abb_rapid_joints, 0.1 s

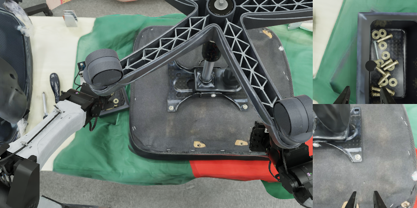R joints 21 59 41 -33 14 15, 283 -242 155, 66 1 -75, 2 -100 0, 24. L joints -18 96 58 -31 -17 -36, 362 245 69, 42 17 -89, 36 -93 -1, 42. Camera 62 37 909, 33 2 -94, 7 -100 0
T_ROB_R: MoveAbsJ [21.3,59.3,41.3,-32.7,13.7,15.4], vmax, fine, tool0;
T_ROB_R: g_MoveTo 24.4;
T_ROB_L: MoveAbsJ [-18.0,95.9,58.0,-30.7,-16.6,-35.8], vmax, fine, tool0;
T_ROB_L: g_MoveTo 42.0;

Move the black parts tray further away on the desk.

T_ROB_R: g_MoveTo 24.0;
T_ROB_L: MoveAbsJ [-18.0,96.3,58.0,-30.4,-16.5,-35.6], vmax, fine, tool0;
T_ROB_L: g_MoveTo 42.8;
